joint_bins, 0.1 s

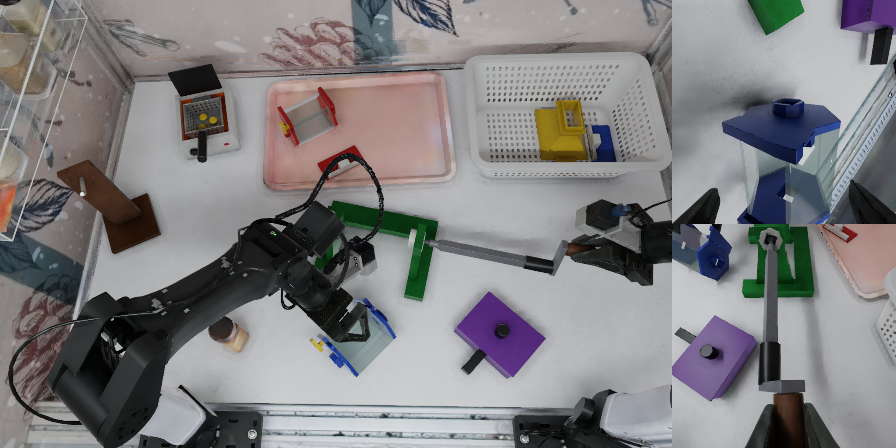R joints -25 91 67 -77 -44 -107, 263 -300 164, 17 70 -70, 97 -23 0, 21. L joints -37 93 56 -49 30 4, 173 62 82, -26 -45 -86, -61 -61 50, 90. Camera -11 7 905, 40 8 -91, 2 -100 -8

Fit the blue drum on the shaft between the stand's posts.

128 128 128 128 128 128 28 125 129 125 134 128 125 246
